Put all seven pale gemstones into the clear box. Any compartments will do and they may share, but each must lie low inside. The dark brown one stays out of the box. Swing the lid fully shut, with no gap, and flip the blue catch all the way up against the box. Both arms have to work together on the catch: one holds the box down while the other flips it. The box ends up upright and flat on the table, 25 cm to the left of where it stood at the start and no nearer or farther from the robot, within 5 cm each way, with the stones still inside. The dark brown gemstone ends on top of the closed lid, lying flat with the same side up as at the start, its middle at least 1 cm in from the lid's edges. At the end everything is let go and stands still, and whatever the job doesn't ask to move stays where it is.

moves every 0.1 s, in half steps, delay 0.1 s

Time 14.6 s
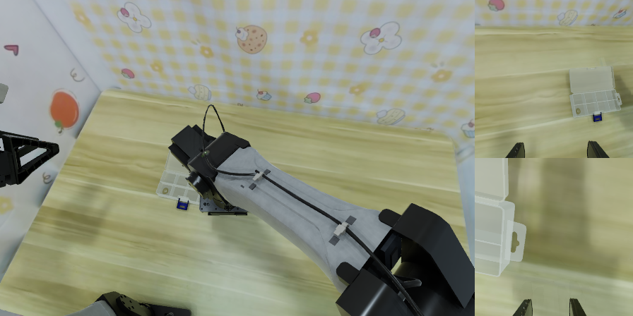C565 R488645286497600503600503500029 L415594301540571558591478465049

R582480471500484502500
R582480471500484502500
R582484471500484502500
R584486470500484502500
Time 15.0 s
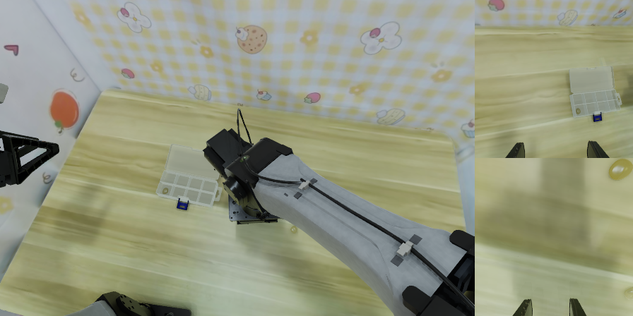C565 R502644281500600501600500505029 L415594301540571558591478465049

R584488470500482500500
R572504473500484502500
R559516478500486502500
R549524479500486502500
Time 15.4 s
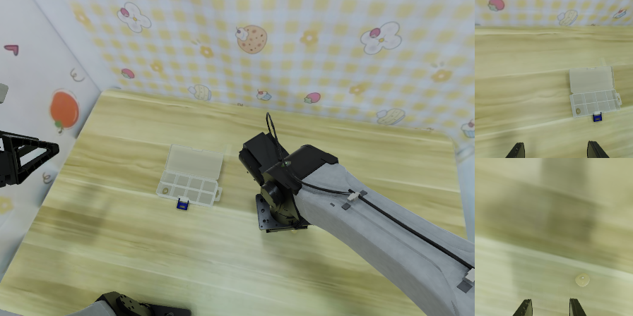C565 R515645278501600499600499509029 L415594301540571558591478465049

R541522481502488502500
R533514484504490502500
R521502491504492502500
R514504493504494504500
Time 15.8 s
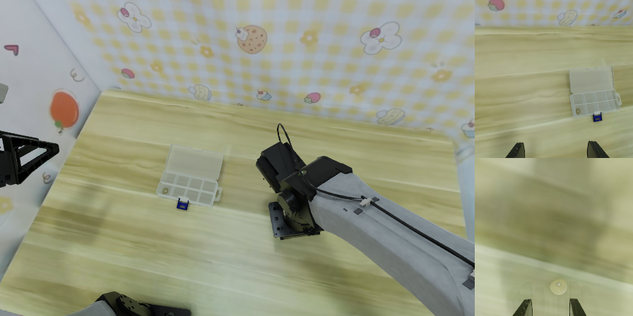C565 R521649275502600497599498513029 L415594301540571558591478465049

R510506495504496504500
R510510493
R510512493
R509514491
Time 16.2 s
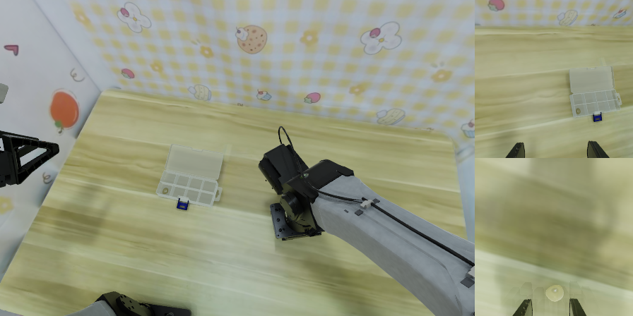C565 R521651276502600499599499514029 L415594301540571558591478465049

R511516489
R509514489
R509510489
R509508489
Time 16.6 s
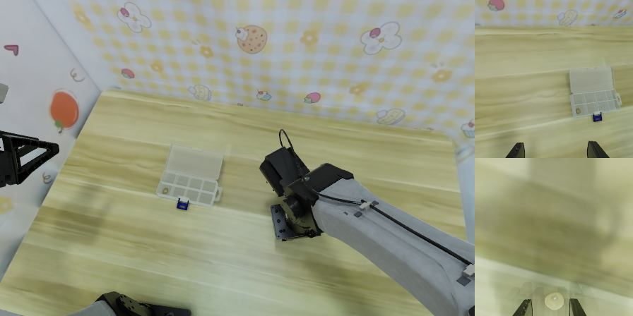C565 R521653276501600500599499514029 L415594301540571558591478465049

R509506491
R509506491
R509506491
R507504491
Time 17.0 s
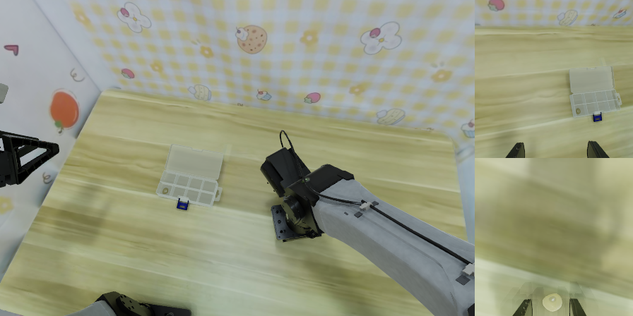C565 R522653275501600499599499514029 L415594301540571558591478465049

R502498496
R498496500
R498494502
R498494502
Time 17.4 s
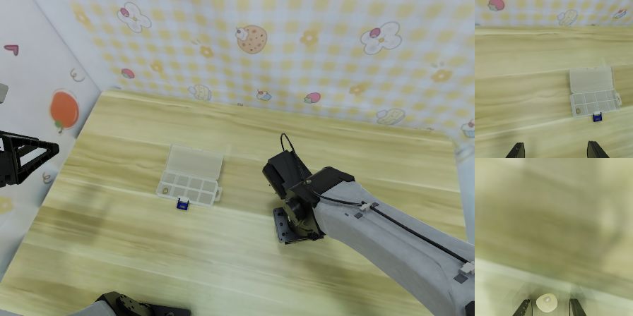C565 R523654274502600498599498515029 L415594301540571558591478465049

R498494500
R498496500
hold
hold
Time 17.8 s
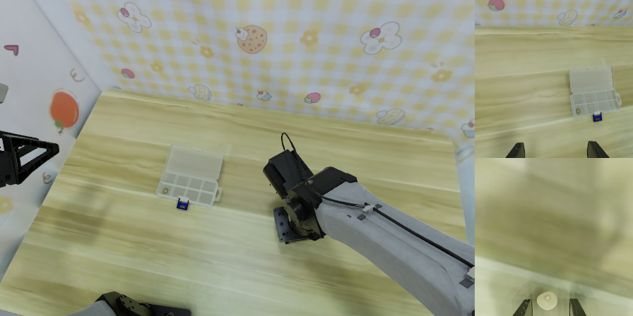C565 R523654275501600499599499515029 L415594301540571558591478465049

hold
R498504500
R498510502
R498508500
R500508498
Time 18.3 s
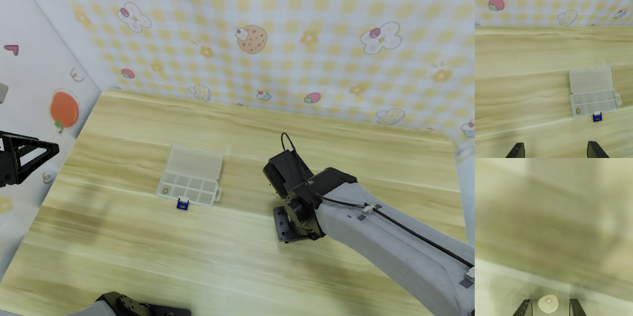C565 R522654275501600500599499515029 L415594301540571558591478465049

R502506498498500498471
R502506498498500498471
R502506498498500498488
R502506496498500498488
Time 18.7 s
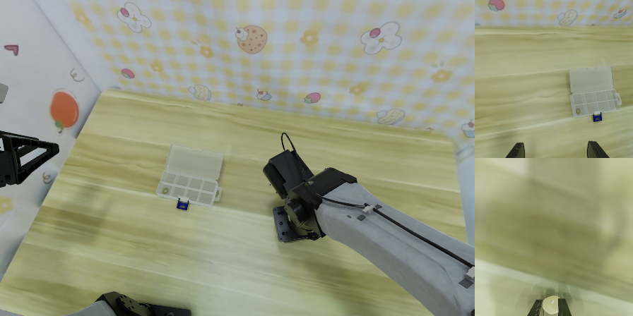C565 R522654275501600500599499515013 L415594301540571558591478465049

R500506496498500500488
R500482498
R498458498
R465428516
R427402545509500507490
R402422561515502511490
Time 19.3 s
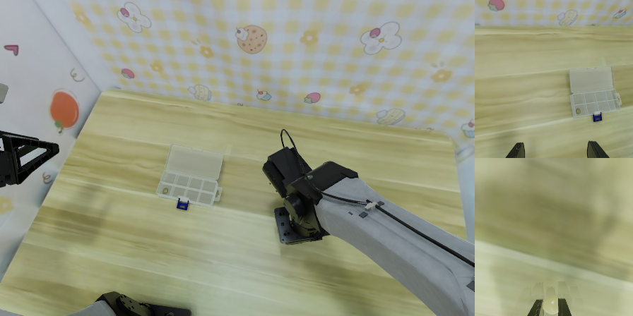C565 R522648274503600497599498515013 L415594301540571558591478465049

R403462549509504507490
R414496534500506502490
R437500522498506500490
R434494526502506504490
